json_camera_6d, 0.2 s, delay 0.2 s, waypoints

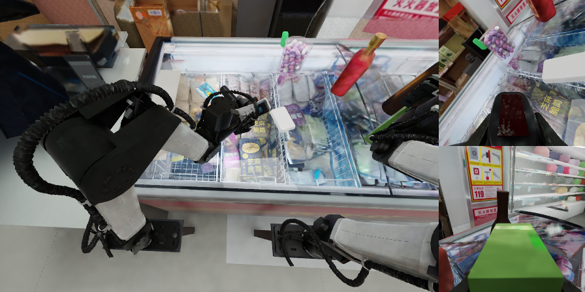R 531 -134 391, 81 -57 17, 58 71 -40, 57. L 99 -128 570, 63 -54 55, 50 83 24, 43. Camera 545, -2 -43 -90
{"right": {"position": [0.531, -0.134, 0.391], "rotation": [-0.101, -0.421, -0.902, 0.584, 0.708, -0.396], "gripper": 0.057}, "left": {"position": [0.099, -0.128, 0.570], "rotation": [0.591, -0.121, -0.798, 0.498, 0.833, 0.243], "gripper": 0.043}}

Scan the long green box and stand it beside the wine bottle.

{"right": {"position": [0.597, -0.139, 0.384], "rotation": [-0.152, -0.365, -0.919, 0.431, 0.812, -0.394], "gripper": 0.047}, "left": {"position": [0.111, -0.123, 0.573], "rotation": [0.582, -0.169, -0.796, 0.526, 0.824, 0.209], "gripper": 0.020}}
